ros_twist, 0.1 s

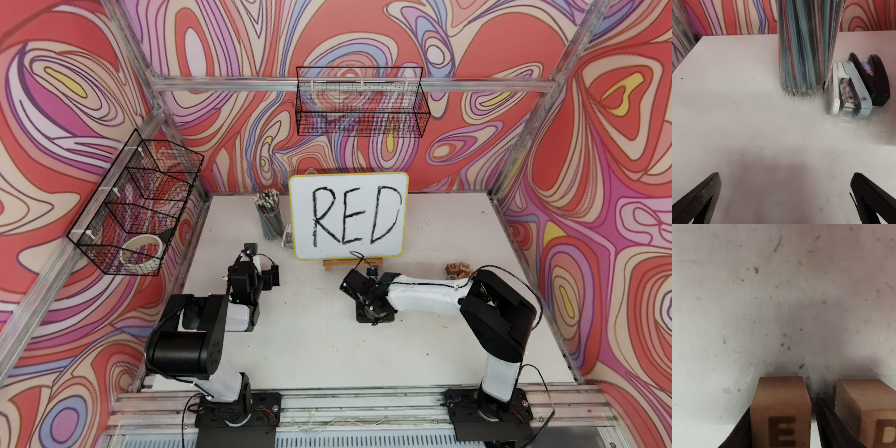R 238 -40 14, 25 -2 -97, -1 -100 1, 42. L 380 306 64, 89 7 -46, 5 -100 -5, 94. Camera -133 72 882, 64 -1 -77, -2 -100 0

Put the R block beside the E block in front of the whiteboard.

right_twist: {linear: {x: 0.004, y: 0.006, z: 0.038}, angular: {x: 0.00, y: 0.00, z: 0.00}}
right_gripper: {position: 0.043}
left_twist: {linear: {x: 0.000, y: 0.000, z: 0.000}, angular: {x: 0.00, y: 0.00, z: 0.00}}
left_gripper: {position: 0.094}
